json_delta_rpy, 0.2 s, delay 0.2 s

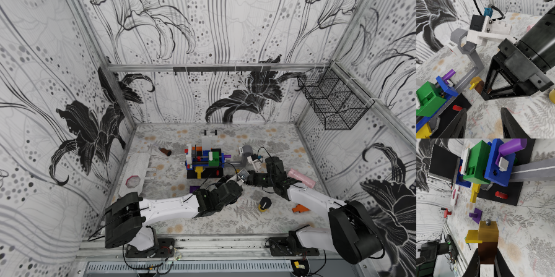R 266 -94 124, 33 81 -49, 24 -57 -78, 17. L 226 -61 178, 71 -49 -50, -67 -68 -29, 39. Camera -129 58 895, 64 0 -77, -1 -100 -1

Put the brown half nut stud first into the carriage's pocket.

{"right": {"position": {"x": 6.2, "y": -2.5, "z": 0.7}, "rotation": {"roll": -0.9, "pitch": -5.7, "yaw": -0.3}, "grip": 0.00}, "left": {"position": {"x": 15.9, "y": 4.0, "z": 9.0}, "rotation": {"roll": -2.1, "pitch": 4.6, "yaw": 1.1}, "grip": 0.42}}
